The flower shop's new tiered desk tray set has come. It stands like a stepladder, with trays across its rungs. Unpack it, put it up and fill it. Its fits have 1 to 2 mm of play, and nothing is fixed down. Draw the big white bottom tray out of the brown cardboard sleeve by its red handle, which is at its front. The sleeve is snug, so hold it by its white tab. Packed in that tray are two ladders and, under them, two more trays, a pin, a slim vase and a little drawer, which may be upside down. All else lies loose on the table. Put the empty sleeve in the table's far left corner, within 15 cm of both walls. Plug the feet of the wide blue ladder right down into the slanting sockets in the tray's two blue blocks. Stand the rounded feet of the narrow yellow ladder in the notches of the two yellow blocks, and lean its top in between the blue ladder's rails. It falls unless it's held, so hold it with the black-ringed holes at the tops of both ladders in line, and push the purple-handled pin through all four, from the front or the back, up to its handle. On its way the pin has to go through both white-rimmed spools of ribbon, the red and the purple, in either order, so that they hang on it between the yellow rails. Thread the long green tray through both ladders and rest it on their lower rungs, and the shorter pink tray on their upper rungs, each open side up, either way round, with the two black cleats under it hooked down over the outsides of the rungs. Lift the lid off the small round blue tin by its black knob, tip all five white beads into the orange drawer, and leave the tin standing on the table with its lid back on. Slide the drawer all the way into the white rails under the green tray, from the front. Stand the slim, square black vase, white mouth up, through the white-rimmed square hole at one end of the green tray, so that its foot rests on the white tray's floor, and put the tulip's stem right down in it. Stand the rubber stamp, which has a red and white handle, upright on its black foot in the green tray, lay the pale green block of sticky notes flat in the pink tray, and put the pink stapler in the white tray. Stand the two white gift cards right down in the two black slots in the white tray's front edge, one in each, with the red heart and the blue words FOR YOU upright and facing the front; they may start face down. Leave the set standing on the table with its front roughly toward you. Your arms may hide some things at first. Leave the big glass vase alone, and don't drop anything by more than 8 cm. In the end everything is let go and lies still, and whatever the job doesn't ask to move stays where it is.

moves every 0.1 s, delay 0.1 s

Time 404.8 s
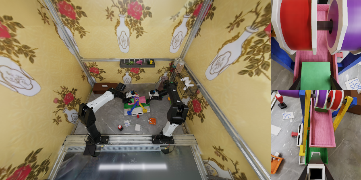C549 R536666360427569504487480597022 L488677359562578511517500401044

hold
hold
R500502502499500498490 L500500500500500500514
R499504503497501496490 L500500500500500500508
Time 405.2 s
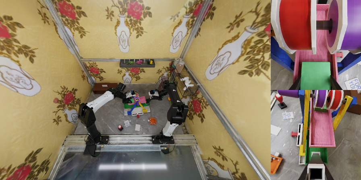C549 R536666361427569504487481597022 L488677359562578511517500401044

R497505503495501495490 L500500500500500500507
R496506503494501494490
R496506504494501494490 L499492498499500500500
R496506504493501494490 L498484497498500501500
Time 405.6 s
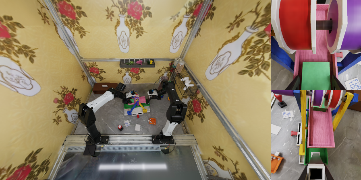C549 R534667363431572501486485598022 L488677358562578510517500401052

R496506504493501494490 L500474499
R496507504494501493490 L501469502501500499500
R496510503494501493490 L501482500
R496512504494501493490 L499496498
